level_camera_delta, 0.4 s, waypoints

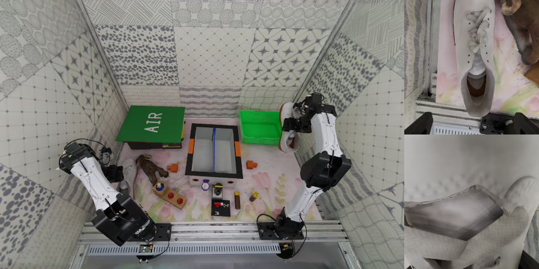R 491 650 574, 4 92 40, 100 -1 -9, 76. L -384 686 300, -3 98 18, 99 0 16, 85. Camera 886, 2 77 63, 100 -2 0

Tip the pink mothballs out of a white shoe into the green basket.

R490455565533494500459 L500500500500499500501
